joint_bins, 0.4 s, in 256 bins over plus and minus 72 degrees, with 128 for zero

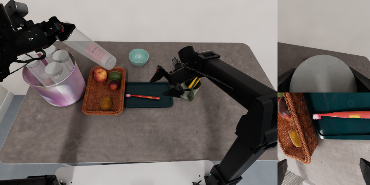R joints 14 107 87 -53 -39 38, 376 -108 148, 6 67 -74, -30 -70 -65, 87. L joints 0 85 91 -26 31 -22, 444 216 396, 80 -51 -31, -31 -80 52, 64. Camera 12 8 700, 53 -4 -85, -5 -100 2

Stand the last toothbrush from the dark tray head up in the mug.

139 147 151 113 144 74 100 148 148 189 75 131 157 69
